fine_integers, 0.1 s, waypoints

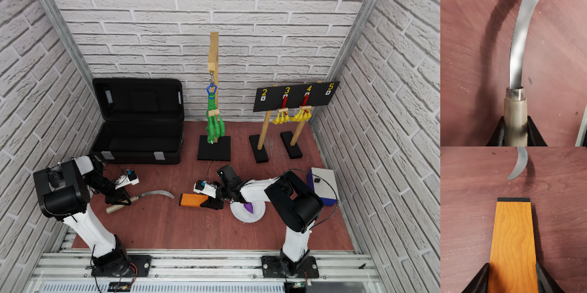R 250 20 36, 4 75 -66, 100 -8 -3, 51. L 240 342 36, -15 -55 -82, -80 -42 42, 22. Camera -140 -39 904, 62 -1 -79, 0 -100 1
24970,2026,3640,-17958,-16332,-7896,5067,23999,34209,3607,22410,-12161,1811,2229

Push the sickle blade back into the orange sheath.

25345,2414,5160,-17531,-16327,-8244,1002,23994,34211,3599,22366,-12153,1950,0
